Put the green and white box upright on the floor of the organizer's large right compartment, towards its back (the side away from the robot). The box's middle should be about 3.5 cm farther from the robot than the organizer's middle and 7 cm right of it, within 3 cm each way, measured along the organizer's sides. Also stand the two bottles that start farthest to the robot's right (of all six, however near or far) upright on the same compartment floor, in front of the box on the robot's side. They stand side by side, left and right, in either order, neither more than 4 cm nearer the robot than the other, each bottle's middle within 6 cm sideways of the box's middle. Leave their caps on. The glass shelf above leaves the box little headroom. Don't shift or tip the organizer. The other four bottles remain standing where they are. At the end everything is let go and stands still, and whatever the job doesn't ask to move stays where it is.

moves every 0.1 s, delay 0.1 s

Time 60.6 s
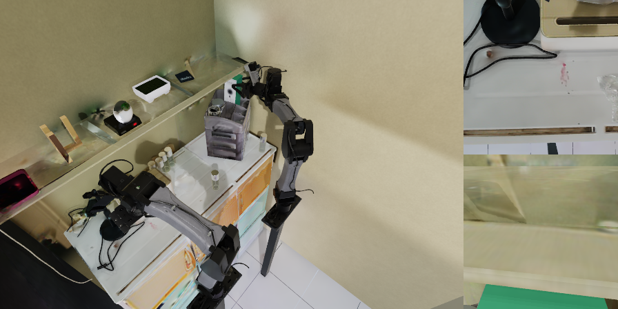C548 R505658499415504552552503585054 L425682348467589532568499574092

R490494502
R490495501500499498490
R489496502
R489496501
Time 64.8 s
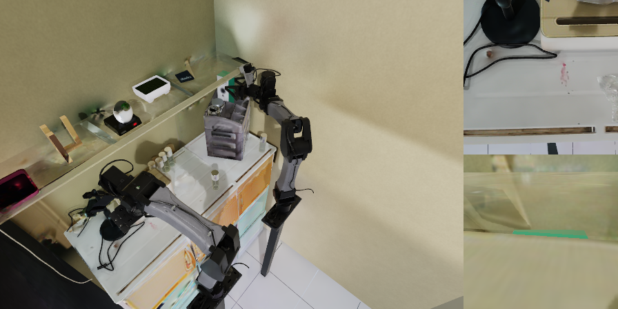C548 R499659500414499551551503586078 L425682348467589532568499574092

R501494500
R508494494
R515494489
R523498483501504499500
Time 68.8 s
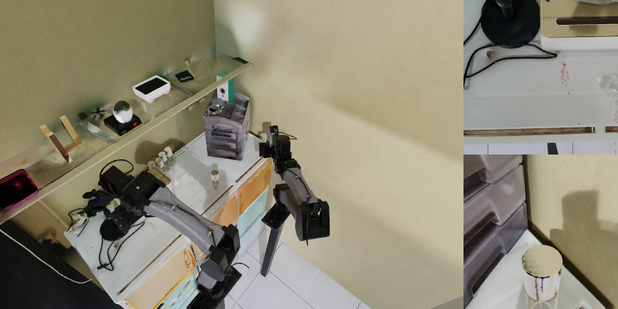C548 R543714460481532593598500520078 L425682348467589532568499574092

R501499506
R501499506
R501499505
R501498503
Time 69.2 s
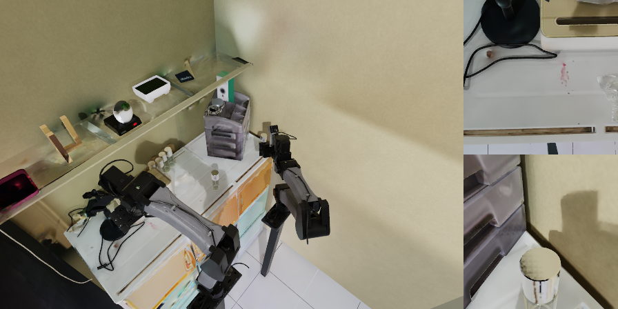C548 R544714460482532593598500519078 L425682348467589532568499574092

R500498502
hold
hold
hold
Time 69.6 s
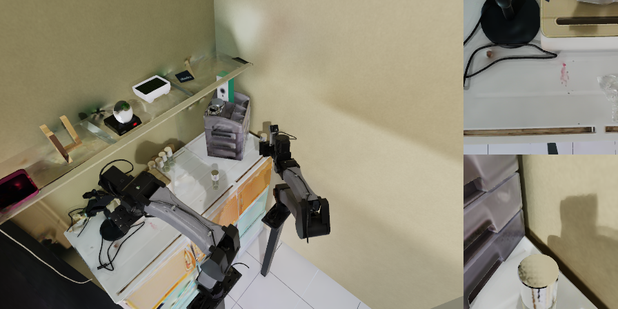C548 R544713461482530594598501518078 L425682348467589532568499574092

hold
hold
hold
R498494507507500501486
R496486514514500503486
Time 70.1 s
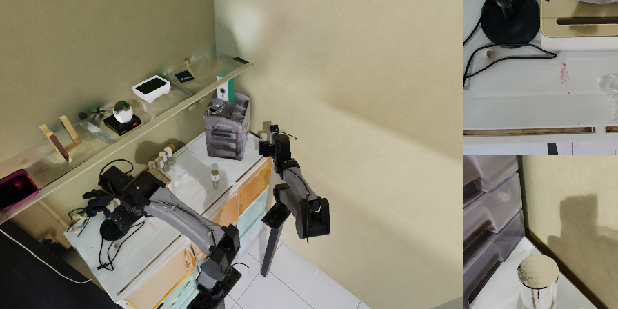C548 R544713461482530594598501518075 L425682348467589532568499574092

R494489518516500503493
R494488519517500503500
R496487517518500503500
R497484515519500504500
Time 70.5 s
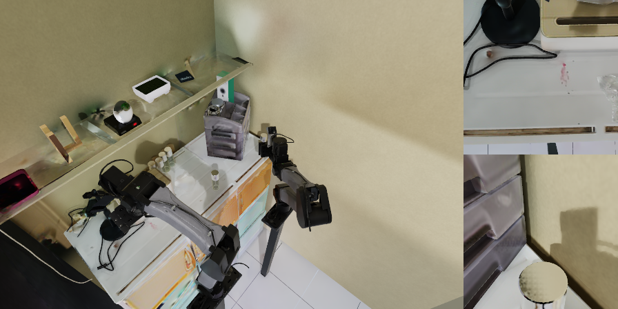C548 R542718466481523596598501519065 L425682348467589532568499574092

R498484514518501503500
R498484513516500503500
R498481510514500503500
R499481508511500502500
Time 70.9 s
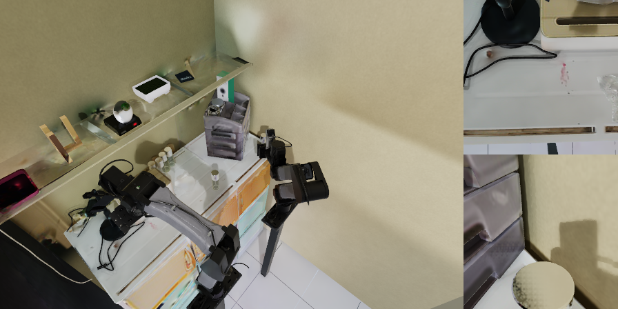C548 R541722470481518597598501519065 L425682348467589532568499574092

R499482506509500501500
R499490505505500501500
R499497505502500500500
R499500505501500500500
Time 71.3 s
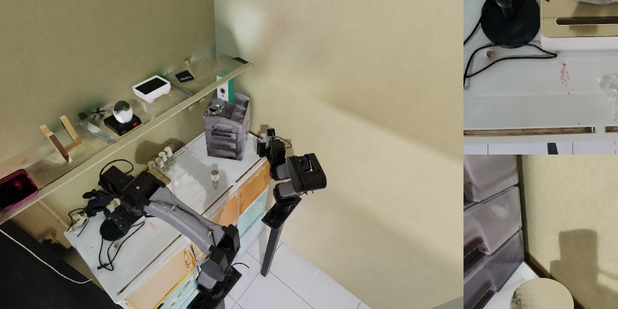C548 R541720471481513597598501519065 L425682348467589532568499574092

R499501505500500500500
R499498505
R499494504
R499493504
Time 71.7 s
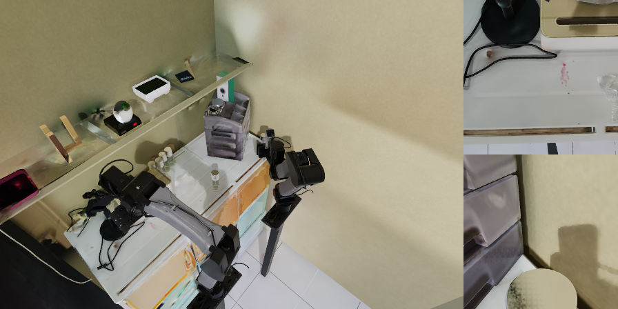C548 R541723472481515597598501519065 L425682348467589532568499574092

R499492503
R499492503
R500492503
R500492503
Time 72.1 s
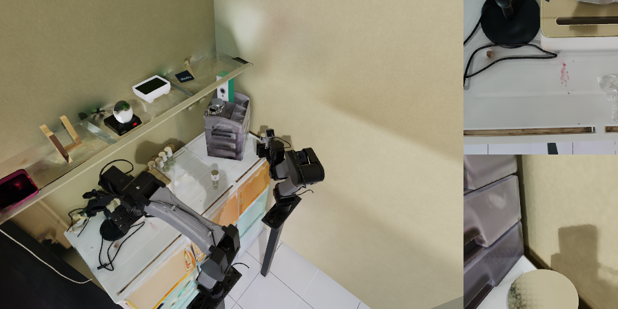C548 R541723472481515597598501519065 L425682348467589532568499574092

R500492503
R500493503
R500493503
R500493503
R500495502
R500497501
hold
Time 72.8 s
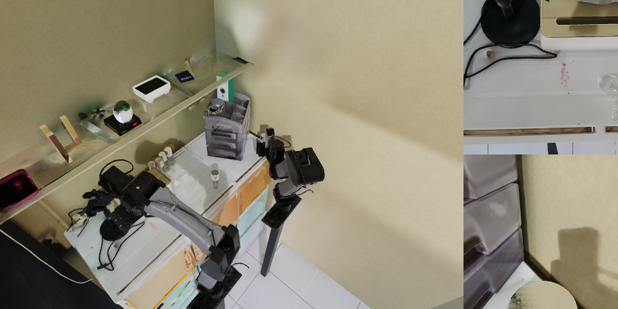C548 R540721473481513597598501519065 L425682348467589532568499574092

hold
R500499500500500499460
R500499500500500499460
R500500500500500499460
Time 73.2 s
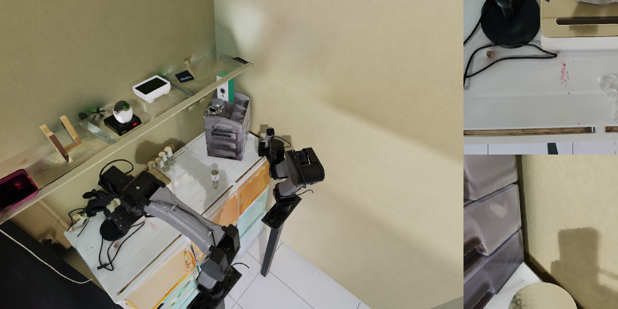C548 R540721473481513597598501519032 L425682348467589532568499574092

R500501500500500499469
R500501500500500499470
R500501500500500500470
R500504499496500499490
R500507498493500498490
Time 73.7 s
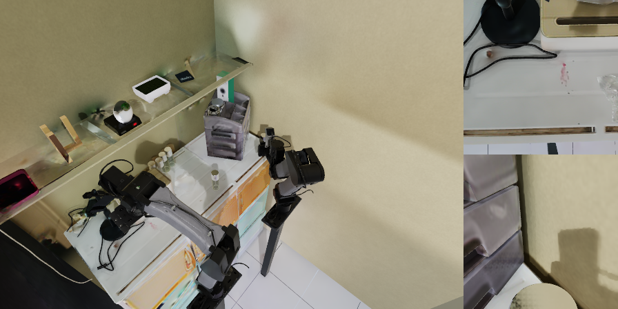C548 R540721473481513597598501519031 L425682348467589532568499574092

R497496499494498499490
R495486500495496499490
R491471503496492500490
R488462505496489500490
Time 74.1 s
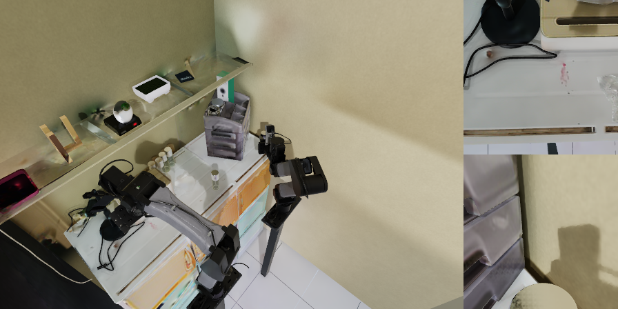C548 R540715473481513597598501519031 L425682348467589532568499574092

R485455504494486500490
R484453500492484499490
R483451495491482499490
R482451491491482498490
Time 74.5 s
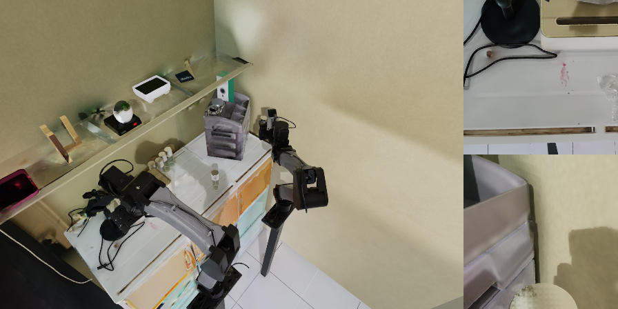C548 R538690477471509595596501529031 L425682348467589532568499574092

R483454489491483498490
R484456487492484498490
R489463490494487498490
R491470493495489498490
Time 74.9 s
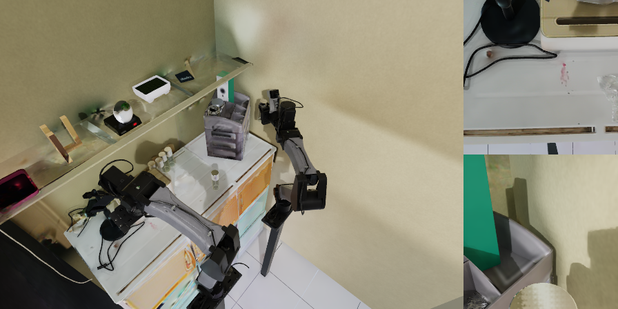C548 R535669474461508592592500539031 L425682348467589532568499574092

R492493498494492499490
R493508500493494499490
R494516501493495499490
R495514501494496499490
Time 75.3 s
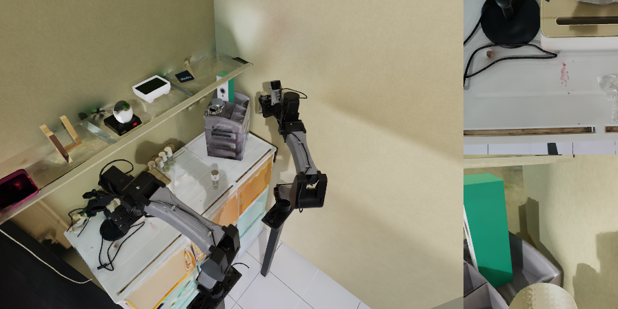C548 R534661473456508590590500544031 L425682348467589532568499574092

R496510502496496499490
R496508502497497499490
R497506501498497499490
R498503500
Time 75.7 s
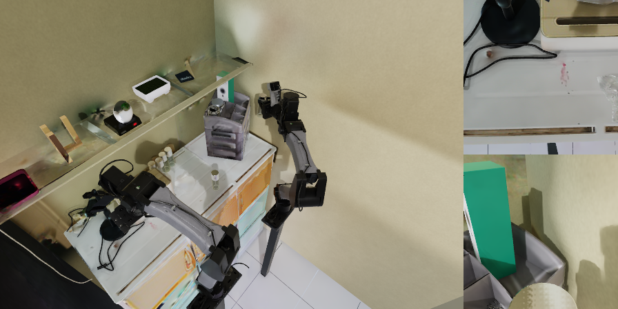C548 R534664473455512588589501546031 L425682348467589532568499574092

hold
hold
hold
hold
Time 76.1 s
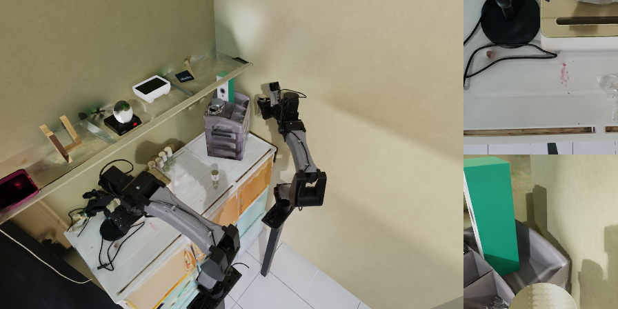C548 R533664473453513587588501547031 L425682348467589532568499574092

hold
R496490509503501502490
R492481519506502503490
R485475528508501504490
R479469533510500505490
